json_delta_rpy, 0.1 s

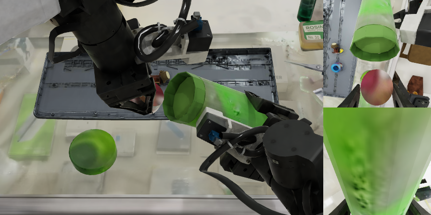R 280 -87 90, 87 37 -33, 49 -51 71, 72. L 257 53 190, 4 -23 -97, -98 -20 1, 45. Camera -110 -21 694, 56 7 -82, 3 -100 -7

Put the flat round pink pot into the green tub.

{"right": {"grip": 0.67}, "left": {"position": {"x": 1.7, "y": -8.4, "z": -0.8}, "grip": 0.43}}
